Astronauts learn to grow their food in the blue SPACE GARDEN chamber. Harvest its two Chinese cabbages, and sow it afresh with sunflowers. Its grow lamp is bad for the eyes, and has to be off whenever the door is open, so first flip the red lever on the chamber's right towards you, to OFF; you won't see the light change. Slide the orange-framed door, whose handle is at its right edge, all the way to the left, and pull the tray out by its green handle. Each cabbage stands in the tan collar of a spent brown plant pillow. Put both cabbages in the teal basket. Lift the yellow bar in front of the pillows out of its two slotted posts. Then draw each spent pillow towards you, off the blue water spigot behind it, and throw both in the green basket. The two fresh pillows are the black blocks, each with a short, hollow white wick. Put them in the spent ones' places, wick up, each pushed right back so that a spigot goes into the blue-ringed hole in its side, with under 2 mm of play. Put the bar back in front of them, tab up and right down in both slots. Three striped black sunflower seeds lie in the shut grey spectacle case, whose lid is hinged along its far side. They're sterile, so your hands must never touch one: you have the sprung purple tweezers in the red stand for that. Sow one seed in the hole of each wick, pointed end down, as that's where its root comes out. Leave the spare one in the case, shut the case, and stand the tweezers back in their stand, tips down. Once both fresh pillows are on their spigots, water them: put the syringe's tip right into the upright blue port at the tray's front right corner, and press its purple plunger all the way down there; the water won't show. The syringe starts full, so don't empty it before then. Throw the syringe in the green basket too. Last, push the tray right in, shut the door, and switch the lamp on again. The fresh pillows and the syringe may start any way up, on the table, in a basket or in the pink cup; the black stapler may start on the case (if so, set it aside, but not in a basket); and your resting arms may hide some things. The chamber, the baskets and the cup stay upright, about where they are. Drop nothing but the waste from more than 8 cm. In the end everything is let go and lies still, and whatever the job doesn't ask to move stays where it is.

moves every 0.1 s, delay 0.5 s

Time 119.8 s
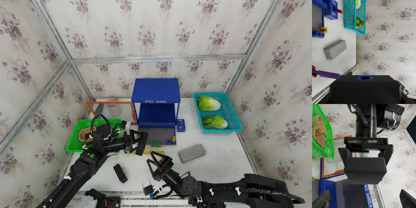C549 R481652305427482565525403501095 L475651325592527530527404502076

L495535530505497529490
L493536531505497529490
R500498499 L493535531505497529490
L492535531505497529490
L492534531505498530490
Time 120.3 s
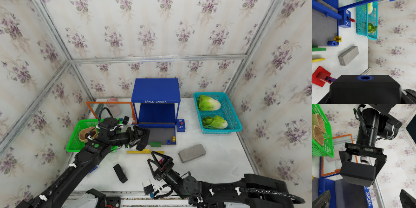C549 R482652306428481566525403500095 L476656333584543532546411500076

L491534531505497530490
L491534532505497530490
L490534532504497530490
L489534532504497530490
L489533532504497530490
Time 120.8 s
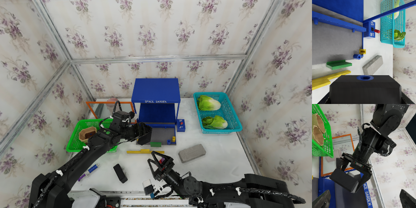C549 R482652305428481566525403500095 L476668345565566537572430498076

L488533530504497531490
L488532530504496531490
L487531528504496529490
L486529524503496527490
L485525519502497523490
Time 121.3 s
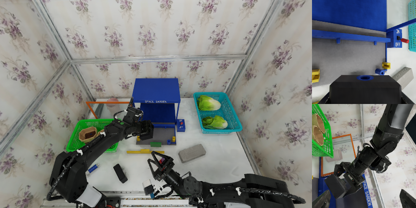C549 R482652305428481566525403500095 L476679357541581542590457496076

L486522512502498518490
L488520507501498514490
L490518504501499511490
L492519503500499509490
L493519503500499508490
